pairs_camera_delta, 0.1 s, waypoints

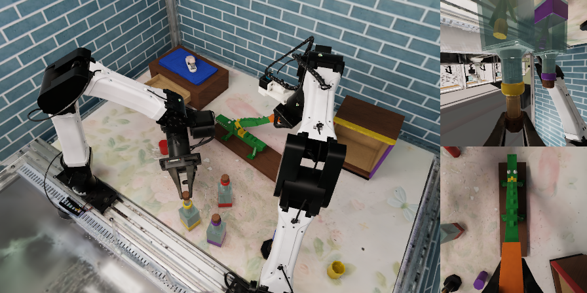R 162 -67 836, -29 36 89, 68 -57 46, 18. L -85 115 752, 18 93 -32, 98 -16 7, 19. Camera 817, 0 -62 -78

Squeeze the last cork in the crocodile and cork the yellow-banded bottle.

R: position x=+0 y=+0 z=+0 rotation rx=+0.1 ry=+0.2 rz=+0.3 grip=-4 | L: position x=-3 y=-7 z=-9 rotation rx=+0.6 ry=-0.9 rz=+0.6 grip=-13
